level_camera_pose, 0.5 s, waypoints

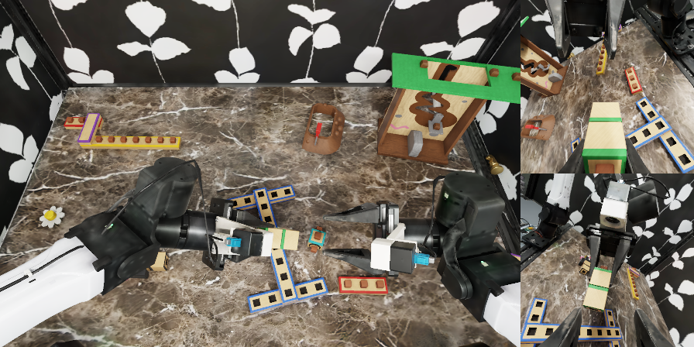R 106 484 190, -99 10 6, 0 -55 83, 49. L 3 518 202, 88 46 9, -14 45 -88, 31. Camera 712, -1 85 53, 100 1 0
R526621298401510506500445583049 L501629301588546509486545412031

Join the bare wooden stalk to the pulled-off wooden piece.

R527624298401514510502451587049 L492639301561579506467531411000
